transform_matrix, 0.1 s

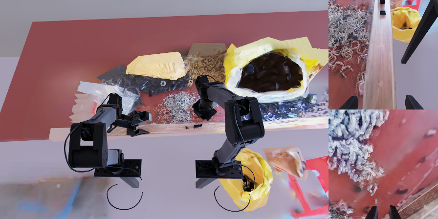R 249 -166 21, -4 -1 -100, -72 -69 3, 16. L 182 105 54, 5 -78 -62, -100 -6 0, 58. Camera -179 13 939, 46 1 -89, 1 -100 0
right matrix: 0.690 -0.723 -0.035 0.249 -0.724 -0.690 -0.012 -0.166 -0.016 0.033 -0.999 0.021; gripper: 0.016
left matrix: 0.035 -0.998 0.046 0.182 -0.618 -0.058 -0.784 0.105 0.786 -0.001 -0.619 0.054; gripper: 0.058

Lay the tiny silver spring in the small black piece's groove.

right matrix: 0.688 -0.725 0.000 0.256 -0.725 -0.688 -0.005 -0.164 0.003 0.004 -1.000 0.020; gripper: 0.015
left matrix: 0.035 -0.998 0.046 0.182 -0.616 -0.058 -0.785 0.105 0.787 -0.001 -0.617 0.054
